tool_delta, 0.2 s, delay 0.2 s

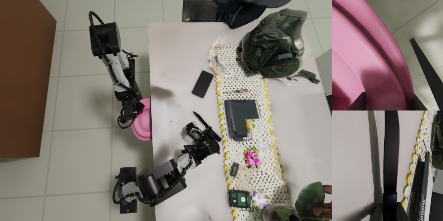R 228 878 124, 44 54 72, 47 -82 33, 17. L -169 945 250, 11 99 -6, -83 12 54, 51. Camera 897, 0 97 25, 100 0 0

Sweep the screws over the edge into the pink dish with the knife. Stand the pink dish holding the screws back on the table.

R498522497491500500483 L500500500500500500462
